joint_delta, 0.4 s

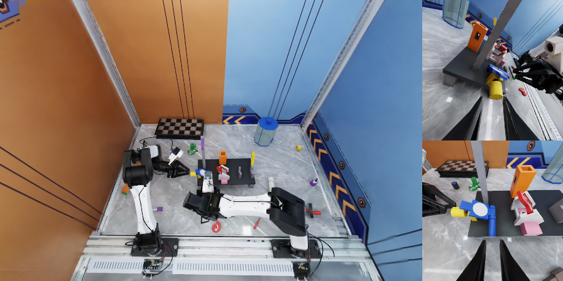R joints 75 114 77 -29 53 61, 245 75 104, 85 2 -53, 3 -100 0, 22. L joints 7 131 84 -92 71 106, 330 190 94, -11 -97 -22, -83 -3 55, 33. Camera -131 52 897, 64 1 -77, 1 -100 -1

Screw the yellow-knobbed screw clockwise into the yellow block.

R500500500500500500499 L500502494487500499499
